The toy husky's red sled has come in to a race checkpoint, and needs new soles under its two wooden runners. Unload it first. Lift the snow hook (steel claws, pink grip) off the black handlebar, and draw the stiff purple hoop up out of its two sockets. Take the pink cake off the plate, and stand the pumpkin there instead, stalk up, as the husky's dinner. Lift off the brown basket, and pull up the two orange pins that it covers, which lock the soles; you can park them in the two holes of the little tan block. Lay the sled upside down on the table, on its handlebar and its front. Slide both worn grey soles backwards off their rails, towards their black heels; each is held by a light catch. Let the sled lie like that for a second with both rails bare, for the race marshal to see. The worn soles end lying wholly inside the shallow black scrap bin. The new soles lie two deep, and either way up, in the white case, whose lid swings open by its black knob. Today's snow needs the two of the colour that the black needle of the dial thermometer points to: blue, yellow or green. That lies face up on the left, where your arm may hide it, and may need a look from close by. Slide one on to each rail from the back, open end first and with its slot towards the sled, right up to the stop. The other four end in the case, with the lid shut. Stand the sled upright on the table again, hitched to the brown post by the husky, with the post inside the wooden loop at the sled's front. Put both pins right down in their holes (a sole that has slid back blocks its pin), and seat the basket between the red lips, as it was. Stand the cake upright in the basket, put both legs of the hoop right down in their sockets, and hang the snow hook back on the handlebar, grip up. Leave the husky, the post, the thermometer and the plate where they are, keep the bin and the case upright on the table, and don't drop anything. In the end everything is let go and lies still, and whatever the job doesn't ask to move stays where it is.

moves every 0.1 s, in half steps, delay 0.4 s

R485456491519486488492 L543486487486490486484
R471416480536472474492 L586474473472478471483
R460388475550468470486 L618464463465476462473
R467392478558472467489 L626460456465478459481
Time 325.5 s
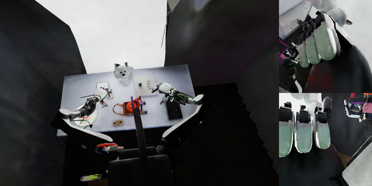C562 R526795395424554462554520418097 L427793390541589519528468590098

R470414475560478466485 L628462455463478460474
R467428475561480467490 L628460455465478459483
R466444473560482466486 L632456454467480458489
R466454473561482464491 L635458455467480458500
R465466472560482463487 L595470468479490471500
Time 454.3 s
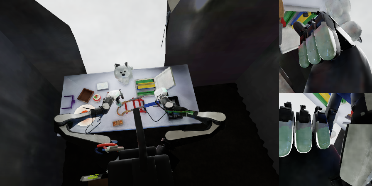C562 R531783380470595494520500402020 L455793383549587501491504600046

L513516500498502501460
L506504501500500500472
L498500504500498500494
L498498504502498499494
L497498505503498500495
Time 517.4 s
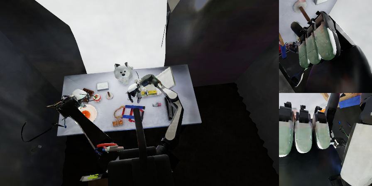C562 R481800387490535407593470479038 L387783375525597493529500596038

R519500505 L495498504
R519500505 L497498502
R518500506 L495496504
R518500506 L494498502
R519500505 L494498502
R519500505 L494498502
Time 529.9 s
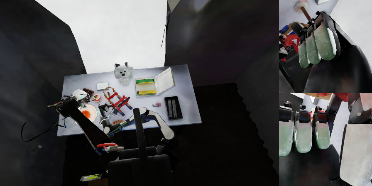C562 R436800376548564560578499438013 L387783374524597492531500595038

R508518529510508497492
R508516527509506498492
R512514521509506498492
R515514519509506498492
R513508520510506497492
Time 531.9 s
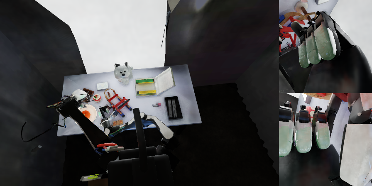C562 R435811378549562561578501437013 L387783374524597492531500595039

R515494516504506499492
R515492516506506501492
R516492518506506501492
R516492518504506499492
R516494518504506499492
R516492518507506499492
R516492518507506499492
R515494516504506499492
R516492518504506499492
R516492518504506499492
R516492518504506499528
R516492518504508499528
R518494519506508498521
R516490518507506499512
R518490516507506499508
R518490516506506498506
R518490519506508498505
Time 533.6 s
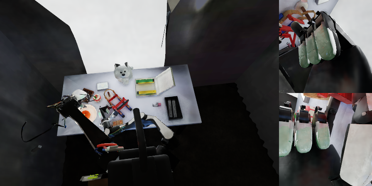C562 R435812378549563561578501437023 L387783374524597492531500595039

R518490519506508498505
R518492516506508498505
R498472501506506498505
R479448489504506499500
R479410489504506502500
R489374499505506503500
R507360512489514519500
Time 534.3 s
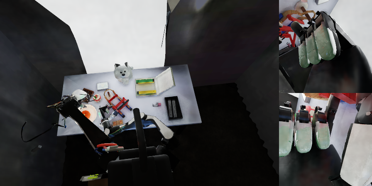C562 R435812378548562561578501437029 L387783374524597492531500595039

R521362524472520532500
R546386535476524534500
R565412543484524531500
R593460544489524524500
R612488544489524521500
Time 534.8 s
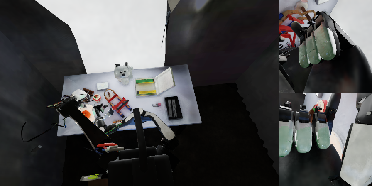C562 R429792372545571553577499436030 L387783374524597492531500595039

R632494551490526523500
R647492557491530527500
R658488561492532529500
R662488563492532529500
R664488562492532529500
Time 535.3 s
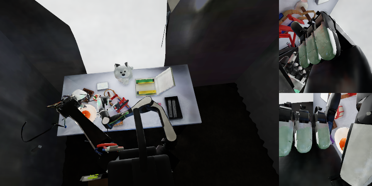C562 R438779374530588536569506428030 L387783374524597492531500595039

R665490561491532527500
R666490558490532529500 L535514480501502504500
R667490557490532529500 L570526460502506509500
R670490557491534527500 L602532442499508506500
R673490557492534529500 L607530441499506506500
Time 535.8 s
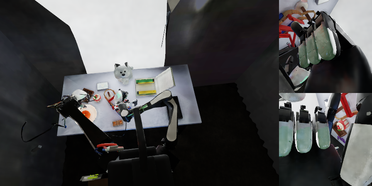C562 R469780381506598519552513416030 L387783374524597492531500595039

R676494555490534529500 L604532441498506507496
R682494553490534529500 L604530441498506507500
R686492552490536529500 L604532441498506507500
R692492552488536530500 L606532437498506507500
R693492551490536529500 L607534436497506505500
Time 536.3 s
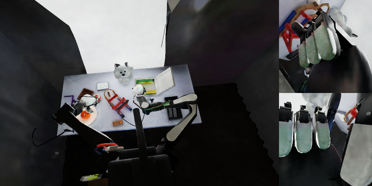C562 R496780389480598506534513407030 L402790365513599493536501593039

R693490551490536526500 L612536435497506505500
R682480547493536521500 L615538432495508504500
R663470539496532521500 L621538430494508502500
R638456526501528517505 L586524450493506498500
R623446517506526511505 L556510471493504488500
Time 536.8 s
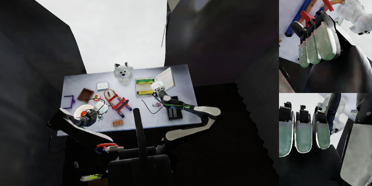C562 R525781394452587496516505401030 L422798354499600496541504591039

R620436520505528519506 L517502492498502494500
R623432523501528524506
R630442535499524518508
R625454542497520515507
R605476552493512511508
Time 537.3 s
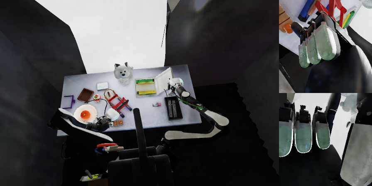C562 R549775399433574501497499400031 L440803344497600493545507589039

R586492557492506506507
R565516566491502505508
R551532572492498506507
R537556583496496508507
R525572590500494513506
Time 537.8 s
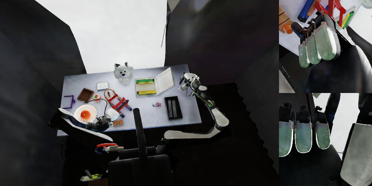C562 R568765404421561506487492401034 L439803344497600493545507589039

R513594597508492517505
R500614594512490516505
R486624582517490515505
R477626577521490514500
R486590547512496506500
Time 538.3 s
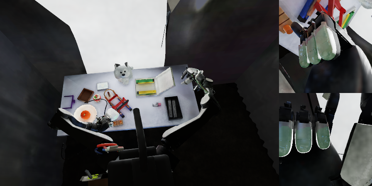C562 R576772423414551500493488401039 L439803344497600493545507589039

R495556522
R505524509
R513500507
R519490511503504495500
R521488511502504493500
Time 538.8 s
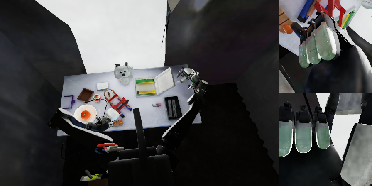C562 R572793438409540498502499400040 L439803344497600493545507589039

R520492509501504494500
R520492509501504494500
R520494509502504493500
R519496508501504492500
R519494508501504492500
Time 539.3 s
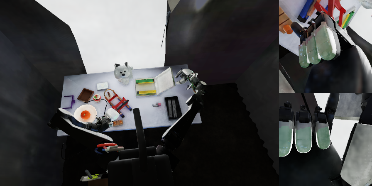C562 R571795438408539498502500400040 L439803344497600493545507589039

R517492509502504493500
R517492509501504494500
R517492509501504494500
R519494508502504493500
R519494508502504493500
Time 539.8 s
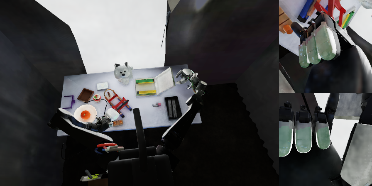C562 R572795438408540498502500400040 L439803344497600493545507589039

R519492511501504494500
R517494509501504494500
R519496508501504492500
R519494508502504493500
R517492509502504493500
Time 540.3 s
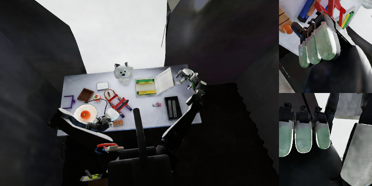C562 R572794438408539498502500400040 L439803344497600493545507589039

R519492511502504493500
R517492509501504494500
R519494508501504494500
R519494508502504493500
R517494509502504493500
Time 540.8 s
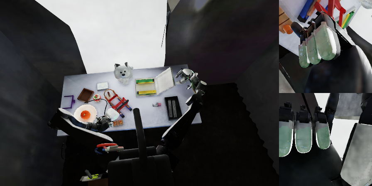C562 R572795438408539498502500400040 L439803344497600493545507589039

R517492509501504494500
R519492508501504492500
R520492509501504492500
R519492511501504494500
R519492511502504493500
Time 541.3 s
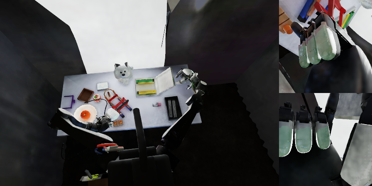C562 R572795438408539498502500400040 L439803344497600493545507589039

R517494509502504493500
R517494509502504493500
R517492509501504494500
R519492508501504494500
R498488507502506486500 L500518500
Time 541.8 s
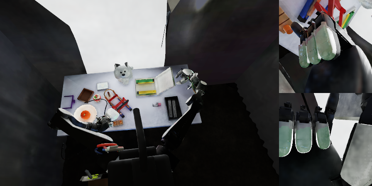C562 R572795438408540498502500400040 L439803344497600493545507589039

R477484506502506480500 L500536500
R467478503500506487500 L503548495
R479480506501506492500 L507552492
R491494507499506493500 L508534494
R492502509501506494500 L506516495
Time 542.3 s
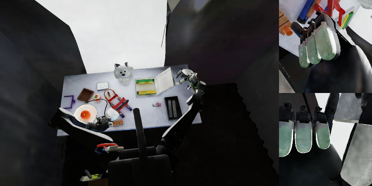C562 R570796438410544498502500400040 L438805345496600495545506589039

R501502507501504494500 L504504499499500498464
R509500505 L502502499500500500464
R518496506501504494500 L500500500500500500477
R518496506501504494500 L502500499500500500491
R518496506501504494500 L502500499500500500491
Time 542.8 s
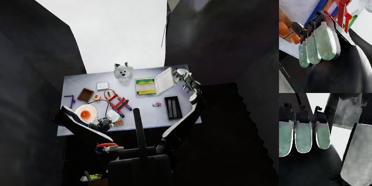C562 R561795438412547499502501400040 L439812344497600494545507589032

R519496508501504494500 L502500499499500498491
R519496508501504494460
R521496507501504494460
R518496506501504494471
R521496507499504493484
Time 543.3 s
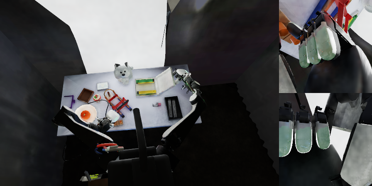C562 R560796438411546499502500400040 L439812344496600494545507589014

R521496507499504493484
R521496507501504494484
R519496508501504494490 L502478499
R521496507501504494490 L502456499
R494460505501496494490 L498430504
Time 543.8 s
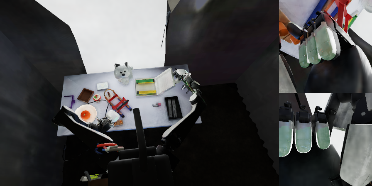C562 R560796438411546499502500400020 L439812344497600494544507589014

R467426503501488494490 L495416507
R437410501502492496490 L478416520
R425418498506498495490 L462424535504498505491
R426440497 L452438543505498506491
R433458496 L455448543507496505491
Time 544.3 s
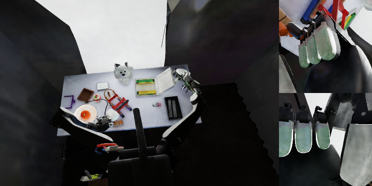C562 R558793438412547496504499400020 L440804343498600492545508589014

R442472497 L457456539505496506491
R470484501499504496490 L473472527
R473492501501504492490 L473468537
R467498500503504485490 L470462546
R454498500500504484490 L466450563
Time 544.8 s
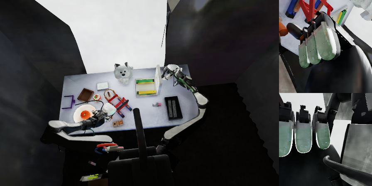C562 R540780437412547494507500400020 L435791349499600492545508589014

R470500501499504488490 L472464548
R476508501499504483490 L486474547
R477512503500506474490 L489478554
R466514502502506470490 L490472571
R456522502502504470490 L499484580503498498491
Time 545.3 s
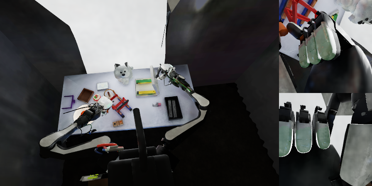C562 R527778435415553494508501400020 L427782359495600494543507590014

R447528504502504470490 L515500580
R441532503502504470490 L522510579
R467524503502506480490 L521506552
R472530504502506483490 L529516546
R472540507504506482490 L536530548
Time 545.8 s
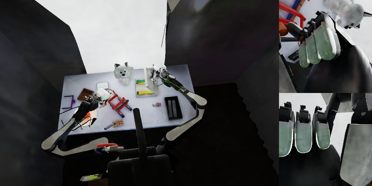C562 R515780434425566495508501400020 L424777373497600494541507591014

R459552507504504479490 L543538561501502502491
R474538505503504485490 L535526541
R482540506503504490490 L540530535
R487544510502504496490 L544540537
R483554508503504495490 L546550542
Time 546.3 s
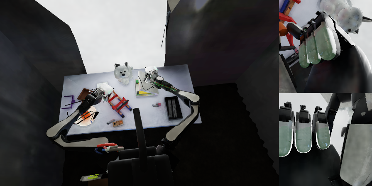C562 R502787433435575496507501400020 L428782386497600493540507591014

R495538509502504493490 L539534527
R503534510502504493490 L541538523500504500491
R506538513503504495490 L545546525
R504546512503504495490 L545556528
R510528513503504495490 L542562518
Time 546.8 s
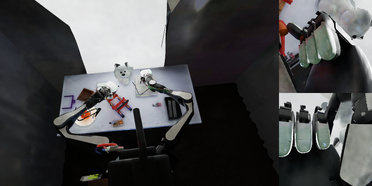C562 R495797433437577496507501400020 L435789394497600494540507592014

R517510512503504495490 L530564509
R520508509502504493490 L514544502
R521508511502504493530 L506520501
R521508511502504493530 L503504500
R521508511502504493524
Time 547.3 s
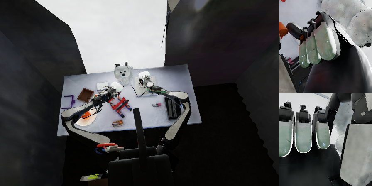C562 R491804433436577496507501400020 L444799400498600494539506592014

R521500514503506495514
R525494519505506496509
R525494519505506496507
R528494519505508496505
R528496519505508496505
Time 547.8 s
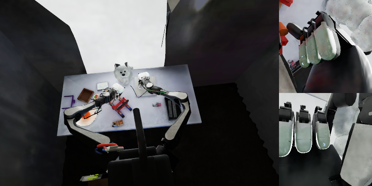C562 R490806432437578494509500400036 L445805400497600494541507591014

R528496519505506493500
R538482519505506493500
R545470518505508496500
R553466522505508496500
R546474522505508496500
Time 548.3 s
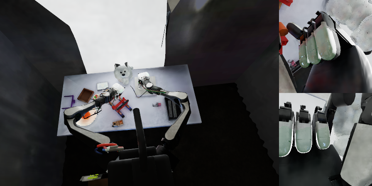C562 R490806432437577494509500400040 L445805400497600494541507591014

R543478522505510496500
R538478519505508496500
R536478517505506496500
R538478519505506496500
R540480519503508495500
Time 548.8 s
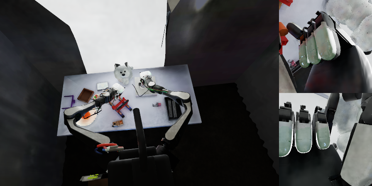C562 R494803432438578495508500400040 L445805400497600494541507591014

R539480520503508498500
R535482518503508498500
R532486518505508496500
R529490518505508496500
R528494516503506495500
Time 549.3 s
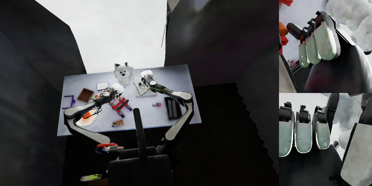C562 R497800432438578495509500400040 L445805400497600494541507591014

R525494516503506495500
R526492517505508496500
R526492517505508496500
R526494517503508495500
R525494516503506495500
